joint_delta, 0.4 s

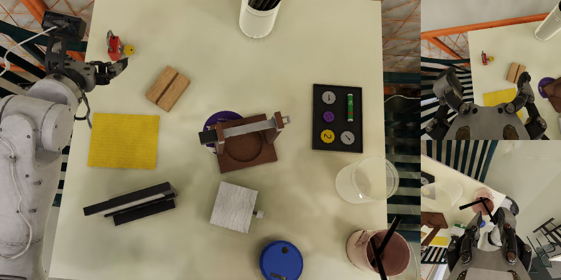R joints 97 -65 -128 -136 103 30 12, 188 -445 226, -2 -14 -99, -89 -44 8, 35. L joints 70 -77 -85 -105 73 1 -61, 553 244 195, 80 -11 -59, -15 -99 -1, 120. Camera 215 -20 915, 23 2 -97, 7 -100 0

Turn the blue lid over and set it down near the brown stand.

R530447556513471541628504
